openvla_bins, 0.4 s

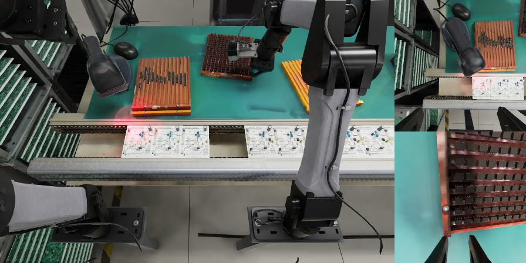R 194 -210 748, -12 33 94, 14 -93 34, 27. L -276 -170 393, -1 4 100, 100 0 1, 92. Camera 569, 0 -52 -85

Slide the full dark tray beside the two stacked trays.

127 127 129 111 128 130 78 128 128 128 128 128 128 255
